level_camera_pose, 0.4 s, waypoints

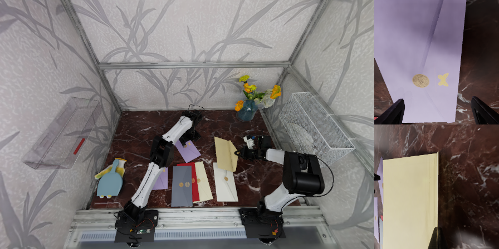R 304 852 463, -59 68 43, 75 67 -3, 1. L 12 846 535, -1 100 -2, 87 2 49, 84. Camera 886, 0 78 63, 100 0 0
R576713366441568543575567497001 L503712384499600498587502549084

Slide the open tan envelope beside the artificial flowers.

R575706376439567543573568498000 L504719384498600497585503552085
